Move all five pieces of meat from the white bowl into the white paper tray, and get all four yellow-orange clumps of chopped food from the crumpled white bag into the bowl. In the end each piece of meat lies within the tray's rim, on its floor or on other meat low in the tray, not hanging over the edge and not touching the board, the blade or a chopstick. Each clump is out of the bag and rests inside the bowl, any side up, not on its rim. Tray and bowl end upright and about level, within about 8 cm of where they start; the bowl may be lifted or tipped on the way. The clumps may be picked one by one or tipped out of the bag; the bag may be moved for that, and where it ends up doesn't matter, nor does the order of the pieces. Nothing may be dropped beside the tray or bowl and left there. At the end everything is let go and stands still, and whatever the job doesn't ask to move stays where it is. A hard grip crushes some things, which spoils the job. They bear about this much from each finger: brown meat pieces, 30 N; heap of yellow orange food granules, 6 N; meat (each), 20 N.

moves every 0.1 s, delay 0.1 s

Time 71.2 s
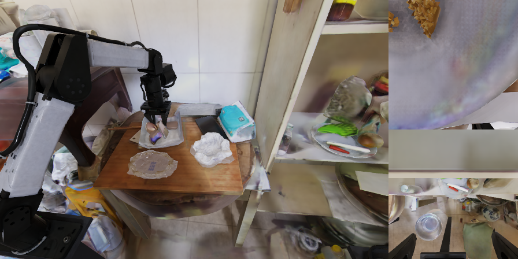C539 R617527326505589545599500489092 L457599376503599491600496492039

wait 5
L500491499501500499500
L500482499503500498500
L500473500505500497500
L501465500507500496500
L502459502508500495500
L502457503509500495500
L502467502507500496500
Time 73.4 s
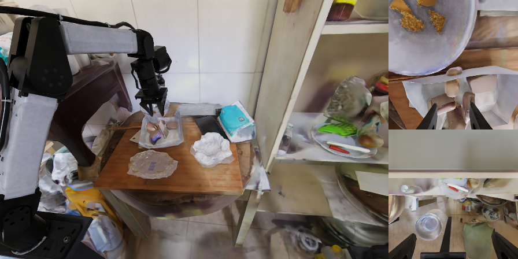C539 R617527326505589545599500489092 L457586376509600500599491491036

L500503500499500500508
L500502500
L500503500
L500503500500500500508
L500502501
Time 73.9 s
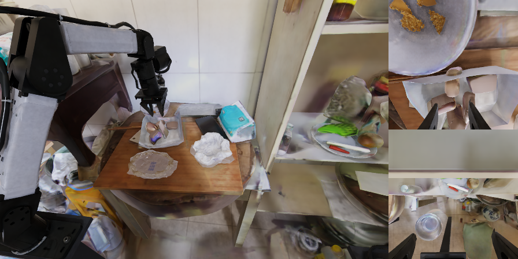C539 R617527326505589545599500489092 L457586376509600500599491491034

L499503499
hold
L500501500500500501508
hold
hold
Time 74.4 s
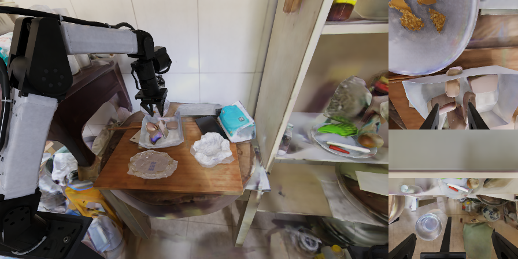C539 R617527326505589545599500489092 L457587376508600499599492491031

L500501501500500500508
hold
hold
hold
L500501500500500500508
L501488500503500499531
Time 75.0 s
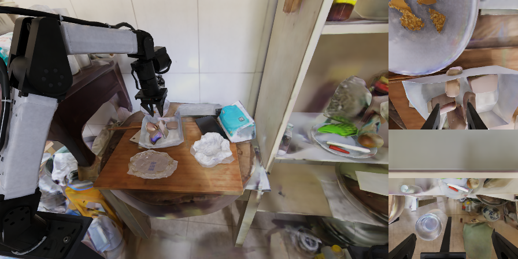C539 R617527326505589545599500489092 L457587376508600499599492491029

L501476500505500497531
L505462496510499496515
L510451492514497495500
L513453488518493496500
L519461484520491497500
